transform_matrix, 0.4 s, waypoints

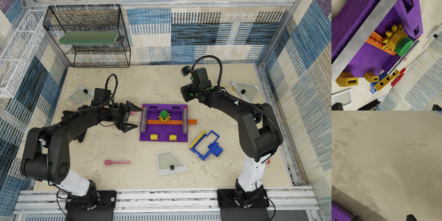R 474 -101 120, 63 32 -71, 45 -89 1, 42. L 325 126 115, 20 -77 -60, 61 -38 70, 79. Camera -102 -11 898, 51 1 -86, -1 -100 -2
right matrix: 0.630 0.454 0.630 0.474 0.327 -0.891 0.315 -0.101 0.704 0.007 -0.710 0.120; gripper: 0.042
left matrix: 0.764 0.612 0.205 0.325 0.509 -0.377 -0.774 0.126 -0.396 0.695 -0.600 0.115; gripper: 0.079

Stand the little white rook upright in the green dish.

right matrix: 0.832 0.167 0.529 0.548 0.141 -0.986 0.089 -0.248 0.536 0.001 -0.844 0.103
left matrix: 0.765 0.611 0.205 0.325 0.509 -0.378 -0.773 0.126 -0.395 0.696 -0.600 0.116; gripper: 0.078
